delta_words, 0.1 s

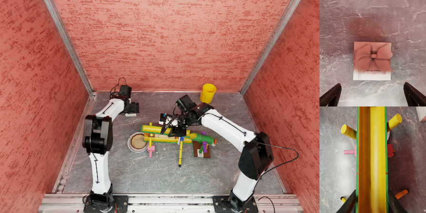R 61 718 419, -55 83 4, 10 2 100, 40. L -188 808 625, 0 89 45, 100 -4 7, 94. Camera 883, 1 77 63, 100 -1 0

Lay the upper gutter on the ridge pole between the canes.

R right 1 up 10 away 1 tipaway 2 tipleft 2 close 40 L left 1 up 6 away 15 tipaway 4 cw 1 tipleft 2 open 1
